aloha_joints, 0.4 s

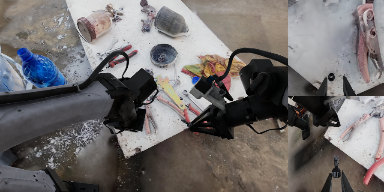R joints 4 87 52 -63 -50 -56, 205 -106 116, -14 76 -64, 79 -30 -53, 14. L joints -39 94 53 -45 -1 -34, 218 81 27, 6 -3 -100, -8 -100 2, 24. Camera 54 -7 562, 46 10 -88, 11 -99 -5
[-0.676, 1.639, 0.920, -0.794, -0.016, -0.589, 0.26, 0.072, 1.513, 0.910, -1.105, -0.866, -0.975, 0.15]

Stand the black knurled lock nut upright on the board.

[-1.019, 1.298, 0.454, -0.322, -0.558, -0.850, 0.26, 0.072, 1.513, 0.910, -1.105, -0.866, -0.974, 0.00]
